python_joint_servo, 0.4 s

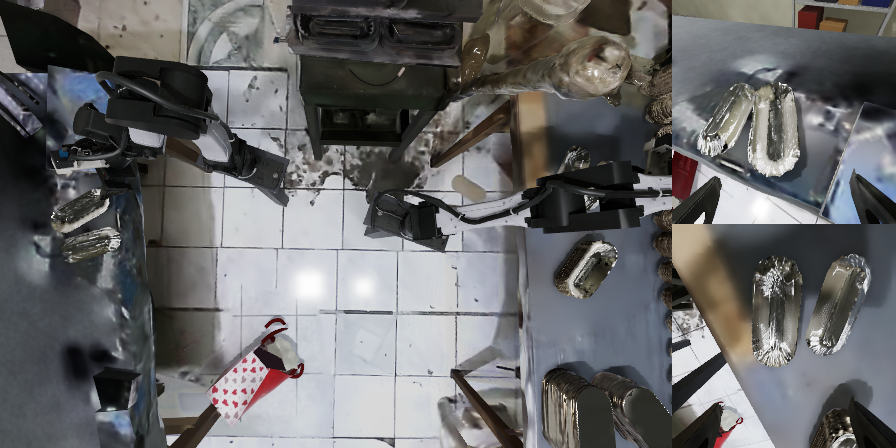R joints -65 122 117 -82 -11 -61, 210 -597 147, 22 3 -98, -4 -100 -4, 91. L joints 103 86 18 34 -33 -16, -162 532 63, -69 57 -46, 66 75 -6, 91. Camera -122 -42 860, 7 0 -100, 34 -94 3
right.servo_j([-1.128, 2.125, 2.042, -1.433, -0.199, -1.072])
right.gripper.move(0.091)
left.servo_j([1.792, 1.495, 0.320, 0.588, -0.572, -0.273])
left.gripper.move(0.091)

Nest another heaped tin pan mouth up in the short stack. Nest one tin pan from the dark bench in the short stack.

right.servo_j([-0.984, 2.133, 2.005, -1.344, -0.119, -0.988])
right.gripper.move(0.092)
left.servo_j([1.822, 1.596, 0.396, 0.673, -0.584, -0.292])
left.gripper.move(0.092)
